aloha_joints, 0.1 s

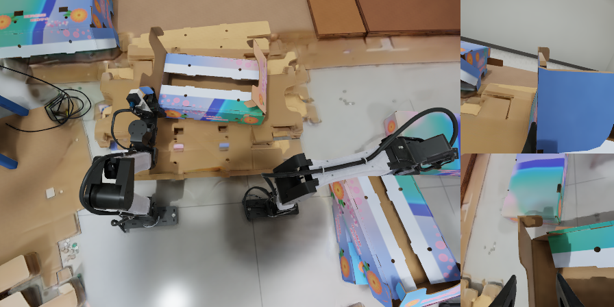R joints -83 81 84 -50 -12 17, 84 -606 294, 30 -65 -70, -93 -5 -35, 39. L joints -8 86 23 71 -2 -14, 404 180 235, 98 -10 15, -14 -96 25, 3. Camera -151 -29 1017, 36 -6 -93, -8 -100 3
[-0.136, 1.503, 0.396, 1.247, -0.026, -0.252, 0.03, -1.452, 1.408, 1.474, -0.873, -0.217, 0.293, 0.43]

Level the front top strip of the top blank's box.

[-0.142, 1.484, 0.413, 1.200, -0.046, -0.253, 0.00, -1.419, 1.381, 1.459, -0.854, -0.213, 0.235, 0.42]
